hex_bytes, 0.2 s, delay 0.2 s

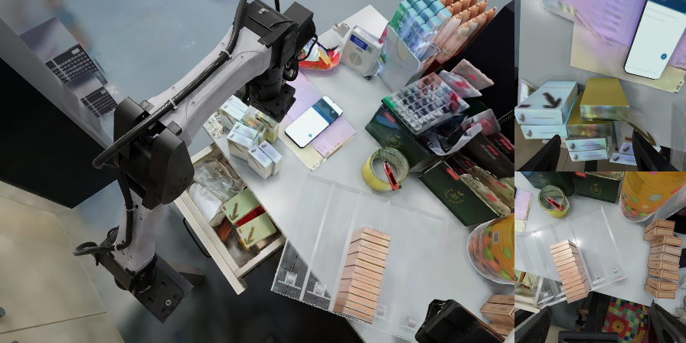R 266 452 -60, 29 88 38, 78 2 -63, 92. L 14 629 351, -1 100 4, 83 2 -56, 65. Camera 1218, 0 95 32, 100 0 0

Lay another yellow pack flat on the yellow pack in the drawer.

8008008008008008000007FF8048138077F58024CC
